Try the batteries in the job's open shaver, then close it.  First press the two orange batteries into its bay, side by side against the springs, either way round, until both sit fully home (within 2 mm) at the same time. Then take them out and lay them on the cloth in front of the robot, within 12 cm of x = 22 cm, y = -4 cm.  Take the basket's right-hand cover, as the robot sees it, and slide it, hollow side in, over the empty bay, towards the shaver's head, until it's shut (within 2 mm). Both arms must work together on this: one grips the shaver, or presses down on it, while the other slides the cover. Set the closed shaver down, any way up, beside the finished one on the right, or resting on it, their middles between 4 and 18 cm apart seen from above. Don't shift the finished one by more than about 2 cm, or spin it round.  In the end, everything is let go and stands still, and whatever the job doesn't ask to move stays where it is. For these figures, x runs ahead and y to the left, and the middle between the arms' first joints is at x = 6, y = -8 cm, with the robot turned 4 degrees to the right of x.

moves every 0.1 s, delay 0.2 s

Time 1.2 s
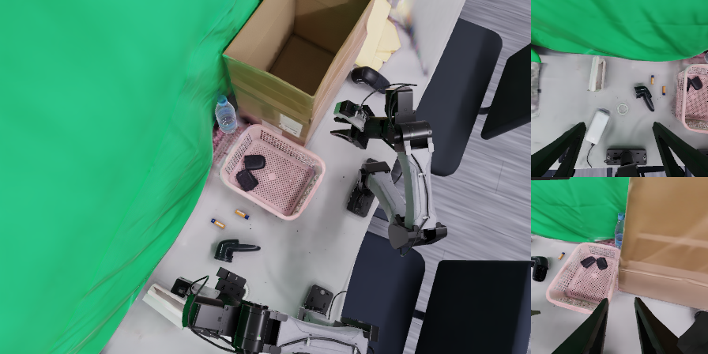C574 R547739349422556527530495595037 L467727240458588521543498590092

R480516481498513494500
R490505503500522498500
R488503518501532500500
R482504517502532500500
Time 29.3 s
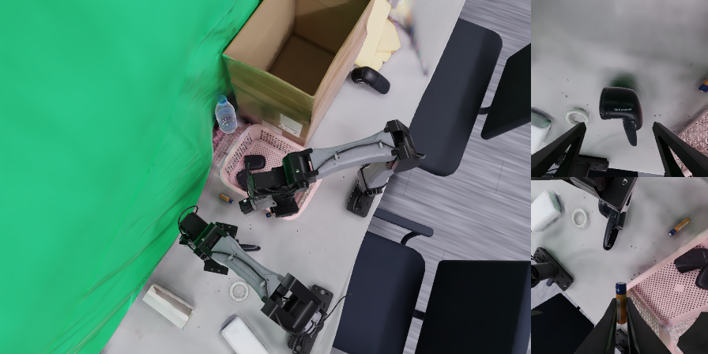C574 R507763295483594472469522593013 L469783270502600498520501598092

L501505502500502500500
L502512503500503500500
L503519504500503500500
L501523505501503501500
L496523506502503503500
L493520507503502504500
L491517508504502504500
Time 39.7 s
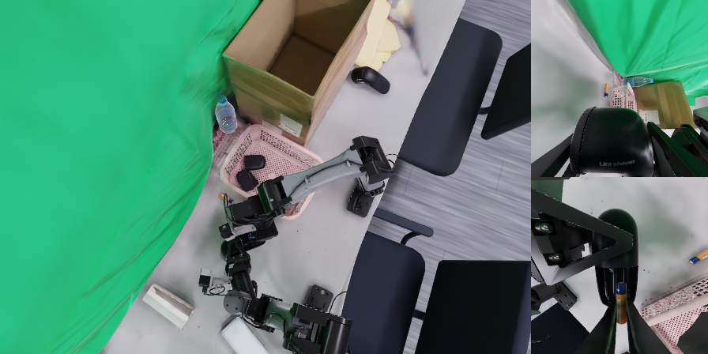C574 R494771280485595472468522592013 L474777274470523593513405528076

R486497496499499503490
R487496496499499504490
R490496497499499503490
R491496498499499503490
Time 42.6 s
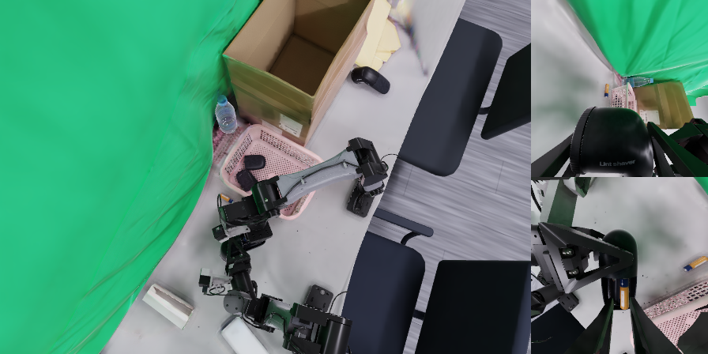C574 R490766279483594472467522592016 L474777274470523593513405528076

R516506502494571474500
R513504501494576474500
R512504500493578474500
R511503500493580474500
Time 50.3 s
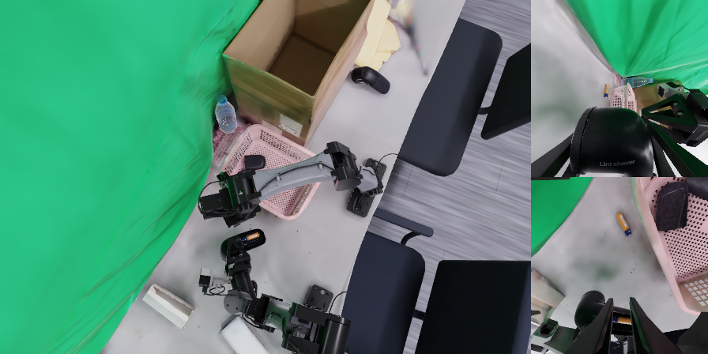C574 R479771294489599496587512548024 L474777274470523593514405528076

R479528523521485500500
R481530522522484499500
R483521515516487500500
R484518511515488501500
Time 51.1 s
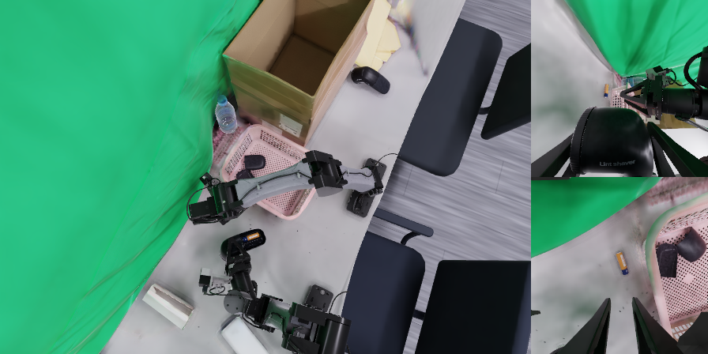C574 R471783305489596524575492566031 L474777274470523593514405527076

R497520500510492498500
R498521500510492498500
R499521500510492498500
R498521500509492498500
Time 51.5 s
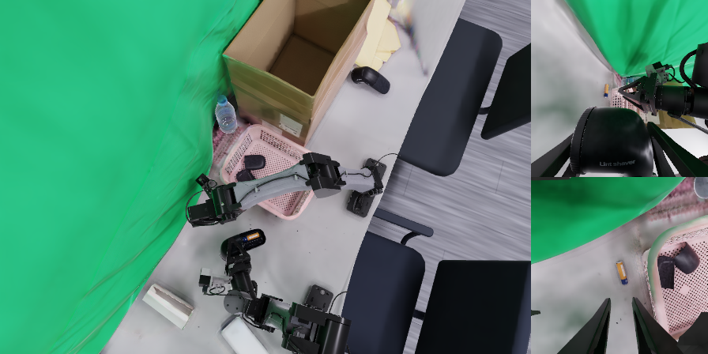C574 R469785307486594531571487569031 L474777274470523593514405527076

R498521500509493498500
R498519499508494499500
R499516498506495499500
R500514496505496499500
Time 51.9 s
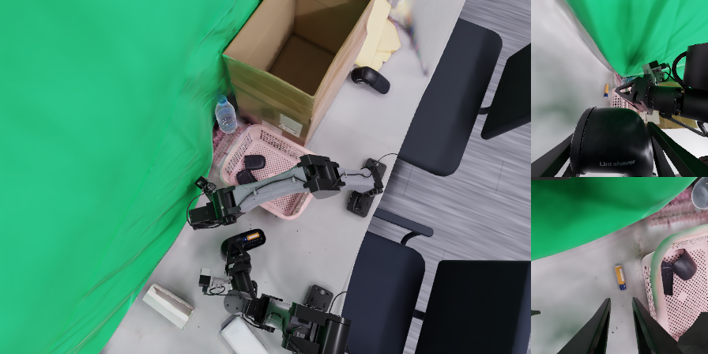C574 R469787309486592536567482572031 L474777274470523593514405527076

R499512496504497499500
R500512495503497499500
R500512495503497499500
R501511495502498498500
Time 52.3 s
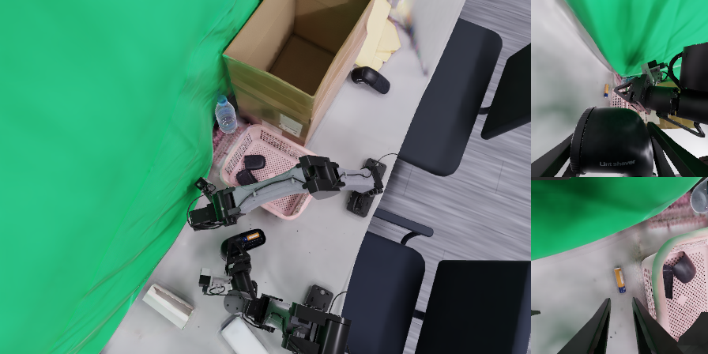C574 R469788309485591538566480572031 L474777274470523593514405527076

R501507497
R500503500
R499499501
R499497501
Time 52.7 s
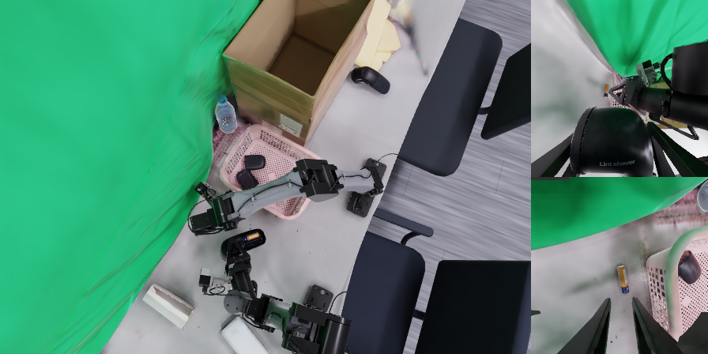C574 R469792308486591540564478574031 L474777274470523593514405527076

R499497501
R499497501
R499497501
R499497501
R499497501
R499497500
R499497500
R499497500
R499498500
R500498499
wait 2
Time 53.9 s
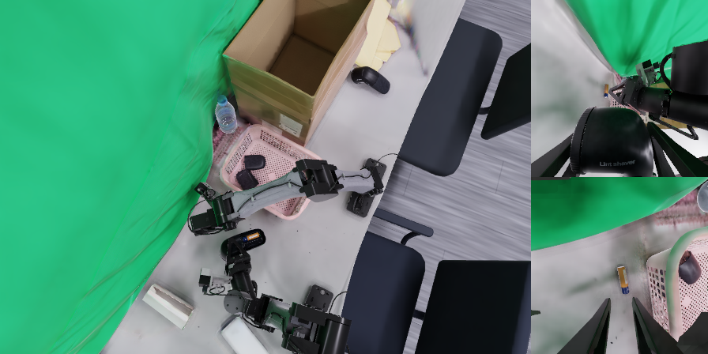C574 R469792308486590540564478574031 L474777274470522593514405527076

R499504504499499501500
R498510508498498502500
R497516510497497503500
R498516512496498504500
R494507509495499506500
R491499504495499507500
R491496501495499507500
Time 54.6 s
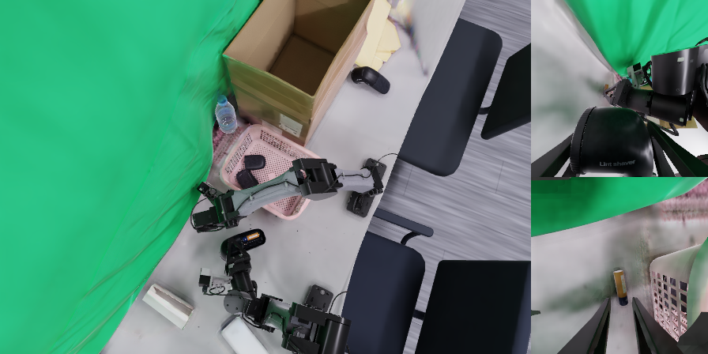C574 R470799311487591540562476575031 L474777274470522593514405527076

R494495499495499505500
R497497501496499504500
R498499502496499503500
R499500502496500503500
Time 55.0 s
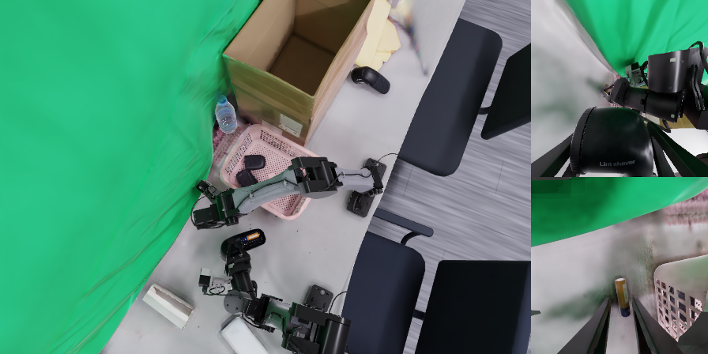C574 R468800312483590540562478575031 L474777274470522593514405527076

R499502502496500502500
R500505503496500502500
R501505503496500501500
R501505502496500501500
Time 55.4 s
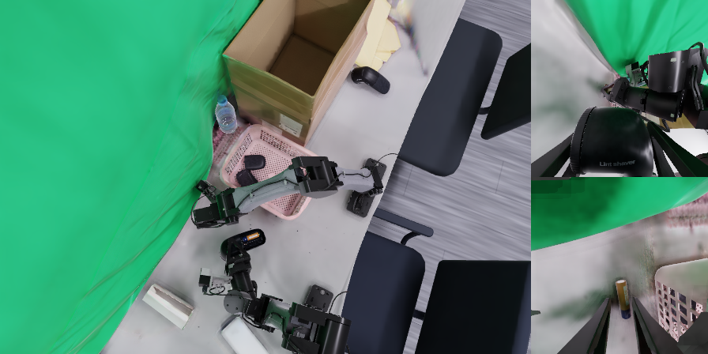C574 R468800312482590539562479576031 L474777274470522593514405527076

R502505502496501501500
R502505502496501500469
R503505501496501500469
R503504501497501500487
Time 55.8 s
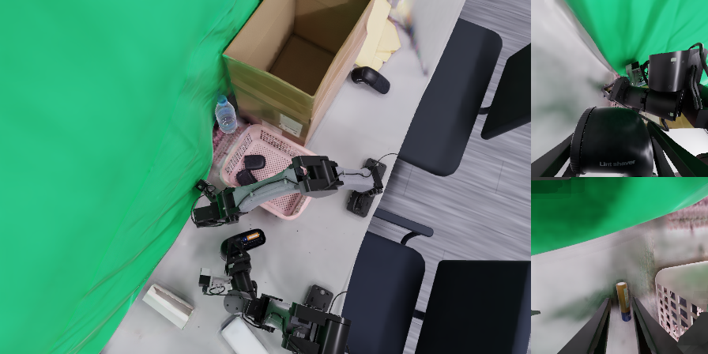C574 R467800313481590539562480576022 L474777274470522593514405527076

R504504501497500500487
R503504500498500500487
R502504500
R502504500
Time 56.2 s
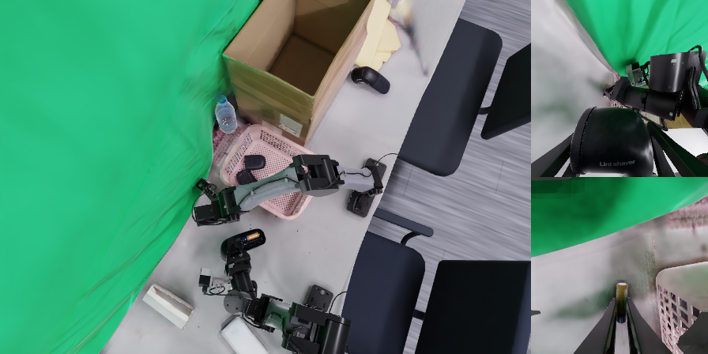C574 R467801313480591537563483576014 L474777274470522593514405527076

R502504500
R503504500
R503504500
R503504500
R503504500
R503504500
R506482494
R510460488499499498490
R514449481496492501490
R514438475493486506490
R514434470491481511490
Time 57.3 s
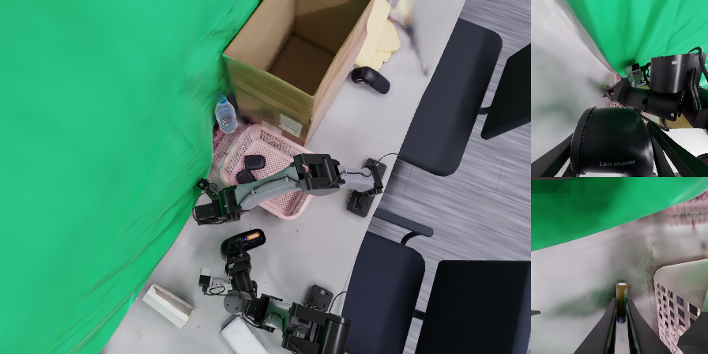C574 R469799313482592536562482577014 L474777274470523593514405527076

R515440466490477511490
R512450463490475511490
R510456462489474512490
R510458462489474513490
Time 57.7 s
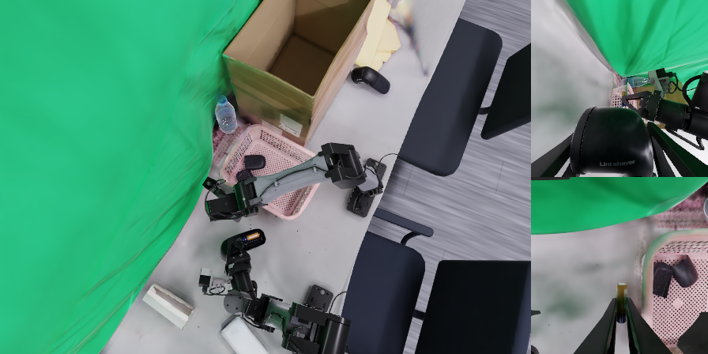C574 R475783307472593524551493586014 L474777274470523593514405527076

R509458461488474514490
R507459461490474516490
R505462461491474517490
R506467461492474518490
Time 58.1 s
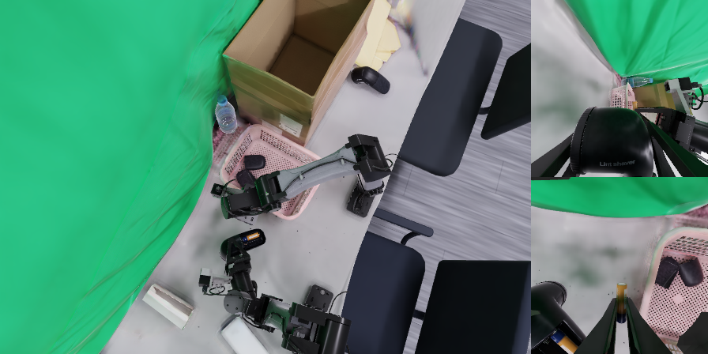C574 R482774300462592507530506595014 L474777274470523593514405527076

R505469461492474520490
R505471461492474521490
R503470461491474522490
R502468460491474523490
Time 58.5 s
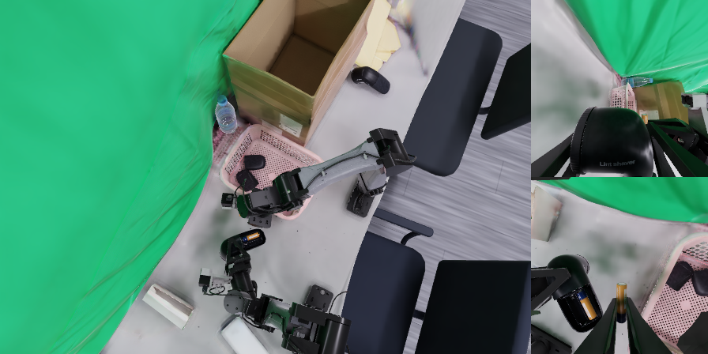C574 R488769293453588491508514599014 L474777274470523593514405527076

R501468461491475522490
R497469467492480519490
R495473468493483518490
R495478470493485517490
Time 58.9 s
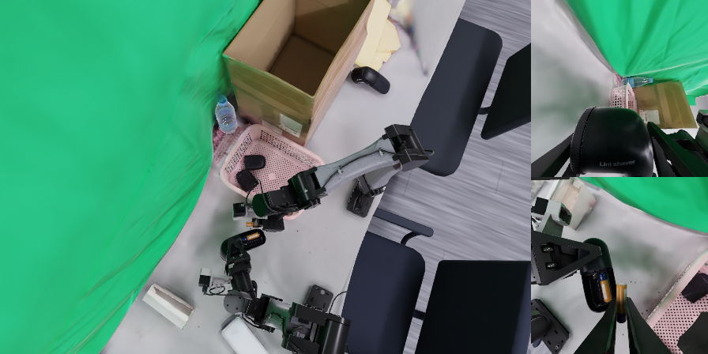C574 R492768287446581475484519597014 L474777274470523593514405527076

R497481473494487515490
R494481477495490513490
R491480479495493512490
R490481481495495511490
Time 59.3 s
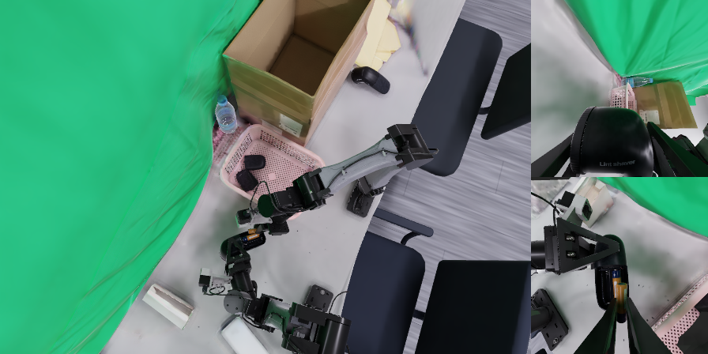C574 R494769283445576467473521594014 L474777274470523593514405527076

R492486482496496510490
R492488482496496509490
R492489482497496508490
R491486484497497508490
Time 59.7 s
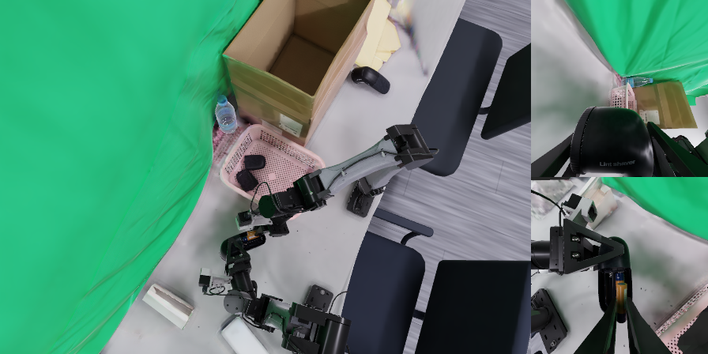C574 R493769281443574465470521593014 L474777274470523593514405527076

R491486485497497508490
R492487486497497507490
R493488486497497506490
R493487486497497506490
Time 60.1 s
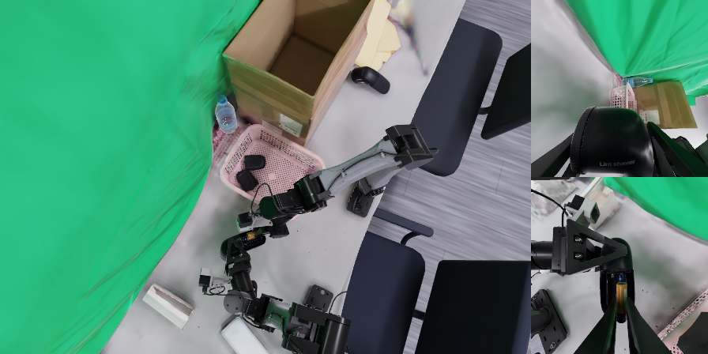C574 R493769280442573464469521593014 L474777274470523593514405527076

R493487487497497506490
R494488488498498505490
R495491492498499504490
R495493495499499503490
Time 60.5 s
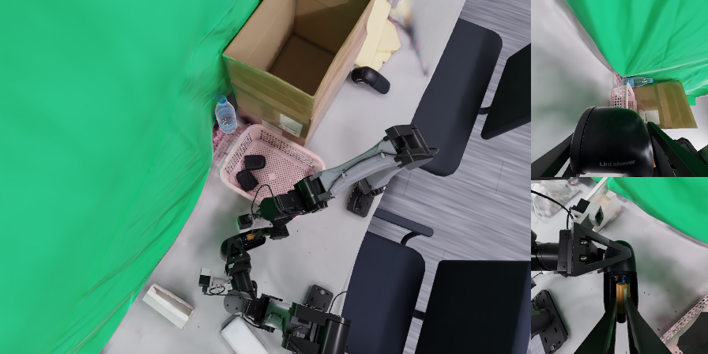C574 R492768279441571462467521592014 L474777274470523593514405527076

R495494498
R497496499
R498497500
R498497500
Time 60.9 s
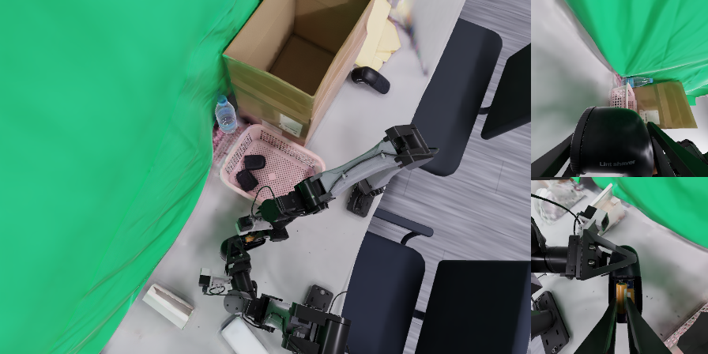C574 R491767277440569461466522591014 L474777274470523593514405527076

R498497500
R498497500
hold
hold
R501502501
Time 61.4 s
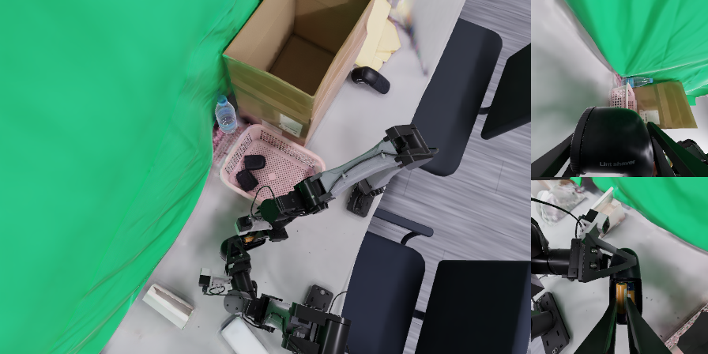C574 R491766277439569461465521591014 L474777274470523593514405527076

R501502501
hold
R501502501
R501502501
R501502501
hold
R501502501
R501506500
R500510499
R500513498500500498490
R500515497
R501513498
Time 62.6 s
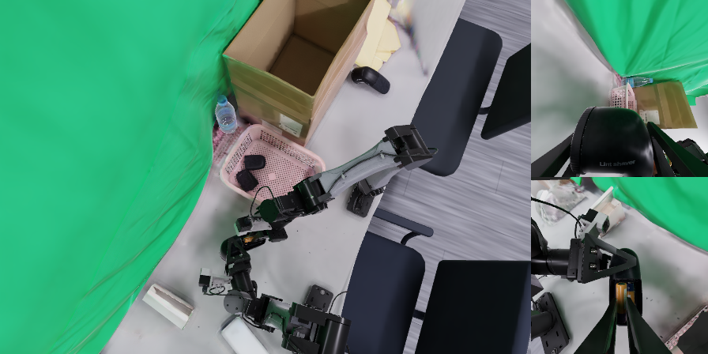C574 R490767277439569461465521591014 L474777274470523593514405527076

R502512497
R503513497
R503514497
R504513497501499498490
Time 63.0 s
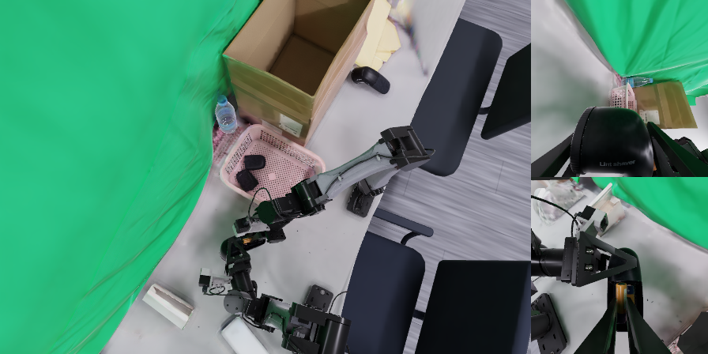C574 R489769276439569461465521591014 L474777274470523593514405527076

R505510497501497498490
R505508497501496498490
R506506497501495498490
R507506498501495498490
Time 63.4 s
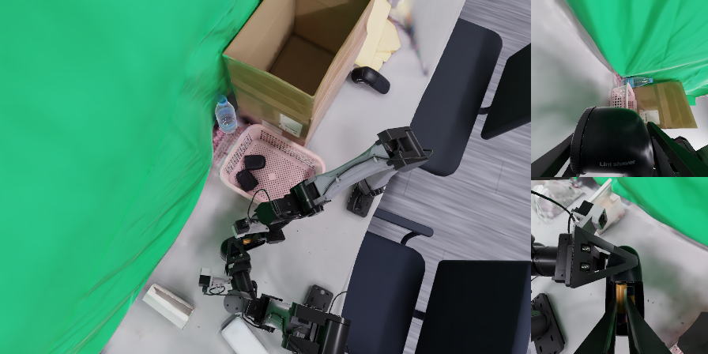C574 R489771276440570461465521591014 L474777274470523593514405527076

R509505500501495497490
R508505501501496497490
R508505501501497497490
R508505501500498497490
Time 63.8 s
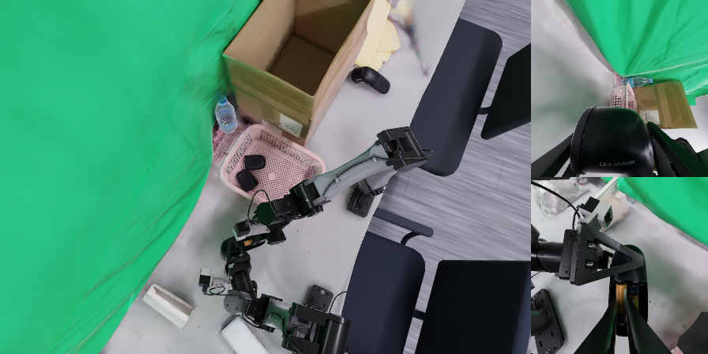C574 R490771275442570458461521590014 L474777274470523593514405527076

R508505501500499497490
R508505501500499496490
R508505501500499496490
R507505501500499497490
R506504500
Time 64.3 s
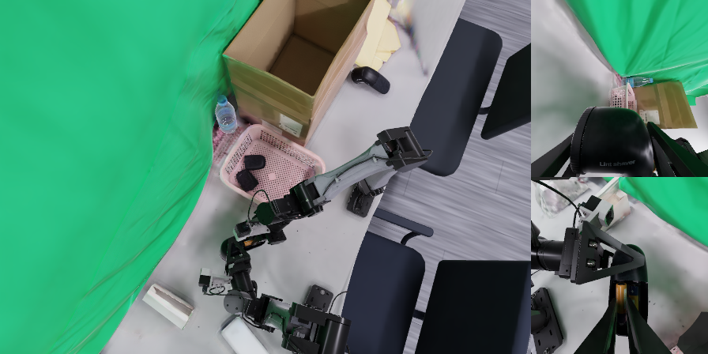C574 R490771275442570458460520589014 L474777274470523593513405528076

R506504500
R506504500
R506504500
R505504501
R505503501
R504503501
R504503501
